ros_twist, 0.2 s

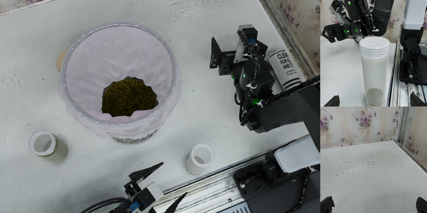R 356 -329 118, 96 -23 -19, -23 -97 -2, 93. L 66 -36 142, 30 -95 -8, -96 -30 0, 79. Camera 13 9 835, 31 -12 -94, -35 -94 0

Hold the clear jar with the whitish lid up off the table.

right_twist: {linear: {x: 0.000, y: 0.000, z: 0.000}, angular: {x: 0.00, y: 0.00, z: 0.00}}
right_gripper: {position: 0.093}
left_twist: {linear: {x: -0.007, y: -0.023, z: 0.018}, angular: {x: -0.07, y: -0.03, z: -0.09}}
left_gripper: {position: 0.079}
